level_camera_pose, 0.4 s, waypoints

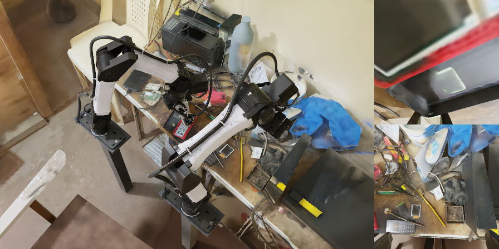R 242 903 536, 31 88 36, 74 1 -67, 92. L -37 1195 772, -11 97 20, -88 0 -47, 17. Camera 1211, 1 87 50, 100 -1 0
R560726384531588536574501433092 L491799443489597520412500453017

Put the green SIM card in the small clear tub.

L491794442490597520411500454012
